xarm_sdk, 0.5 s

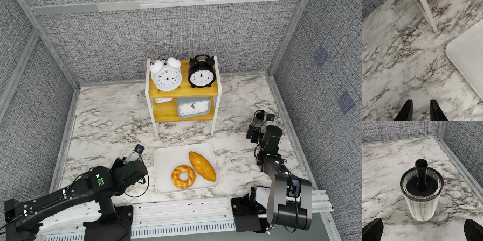R 316 -386 116, 87 -23 -44, -25 -97 0, 91. L 167 186 176, 73 -6 -68, -42 -82 -38, 21. Camera -182 -6 997, 54 -2 -84, -6 -100 -2
right.set_servo_cartesian([315.8, -386.2, 116.3, -179.9, -63.8, -14.8])
right.set_gripper_position(839)
left.set_servo_cartesian([167.2, 186.3, 176.2, -151.1, -38.8, -46.3])
left.set_gripper_position(192)

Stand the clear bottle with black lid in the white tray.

right.set_servo_cartesian([367.0, -399.5, 87.6, -179.7, -65.1, -15.4])
right.set_gripper_position(850)
left.set_servo_cartesian([167.1, 186.2, 176.1, -151.2, -38.9, -46.3])
left.set_gripper_position(196)
